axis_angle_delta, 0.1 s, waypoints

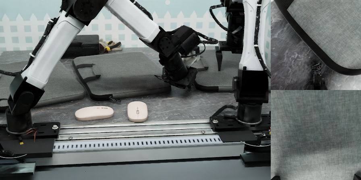R 343 -368 43, 5 -1 -100, -18 -98 0, 78. L 239 -186 16, 46 -43 -78, -69 -73 0, 8. Camera -865 74 502, 91 -7 -40, -8 -100 0

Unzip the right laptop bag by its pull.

right position: -2.0 0.5 -2.2; rotation: 0.09 0.99 0.09 5.6; gripper: 7.8
left position: 3.3 3.5 -2.1; rotation: 0.77 0.00 -0.64 10.5; gripper: 0.0
